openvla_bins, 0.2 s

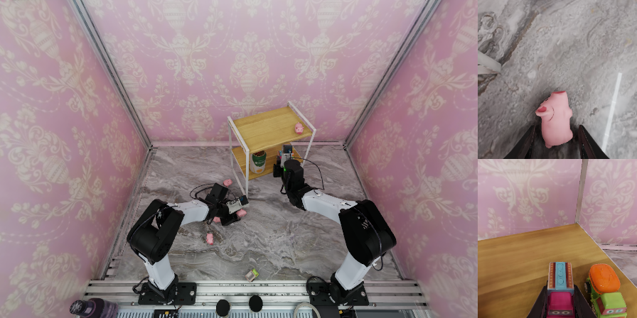R 189 -2 921, -5 -59 81, 100 -6 2, 27. L -10 253 943, 57 35 74, 32 74 -59, 45. Camera 906, -1 -63 -77

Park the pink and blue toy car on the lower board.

128 128 128 128 127 128 0 129 128 128 128 128 128 123
